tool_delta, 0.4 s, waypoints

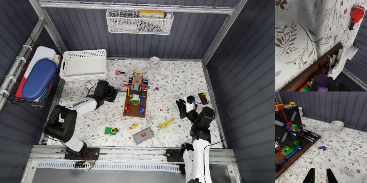R 254 780 366, -46 25 85, 88 1 47, 18. L -135 905 501, 41 67 62, 9 -71 70, 15. Camera 981, 1 88 48, 100 -2 0

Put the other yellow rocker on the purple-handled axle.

R500500500500500500499 L486500505500499499485
